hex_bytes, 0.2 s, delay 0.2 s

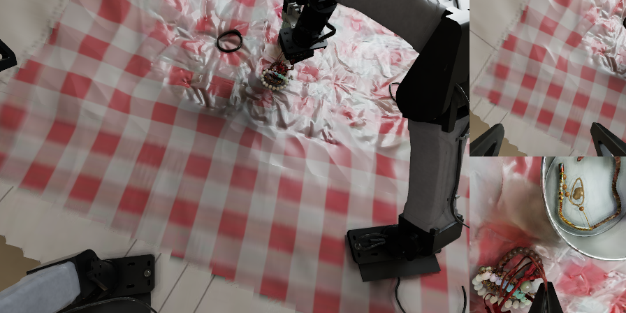R 186 504 454, 1 99 15, 97 -5 26, 2. L -302 237 197, -6 88 48, 99 1 11, 92. Camera 547, 6 94 33, 100 -6 0

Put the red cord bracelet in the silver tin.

92F96789D6E38ED54DFFF800800800800800800000
